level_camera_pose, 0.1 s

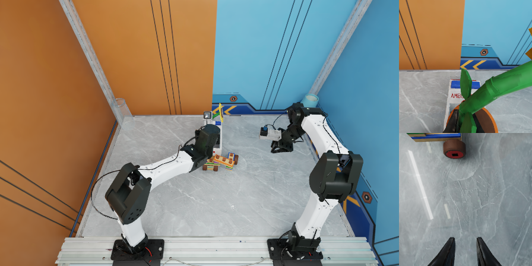R 335 713 511, -31 95 9, 25 -1 97, 27. L 39 629 572, 12 29 95, 99 -8 -11, 12. Camera 871, -1 76 65, 100 1 0
R584678378469595509525499597027 L510657393512529595599492489012

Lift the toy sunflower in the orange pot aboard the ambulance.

L510658394513524596599489490000
